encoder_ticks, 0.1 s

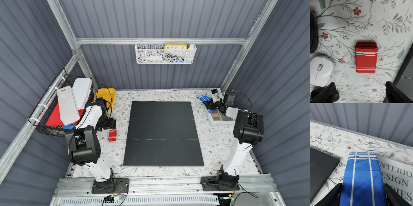R joints -15 118 72 9 -31 -22, 538 -358 95, 79 32 -52, 38 -93 1, 61. L joints 10 99 75 -65 -4 3, 307 363 94, 0 4 -100, 12 -99 -4, 78. Camera -113 67 887, 63 -2 -78, -2 -100 1
1874,3389,2872,2145,1698,1800,61,2157,3175,2904,1304,2005,2088,78

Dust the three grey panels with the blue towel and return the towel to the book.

1890,3439,2957,2028,1572,1668,55,2157,3175,2904,1304,2005,2088,78
